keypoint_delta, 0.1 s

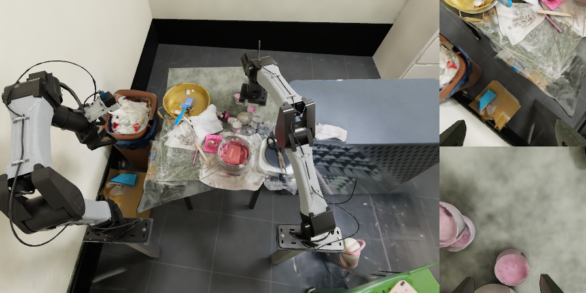R 134 774 681, 3 97 24, 98 2 -19, 59. L -341 607 421, 40 87 28, 59 -1 -80, 84. Camera 821, 0 86 52, 100 0 0

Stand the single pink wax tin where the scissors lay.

R500502501495501499504501498 L500500500503500496497500504
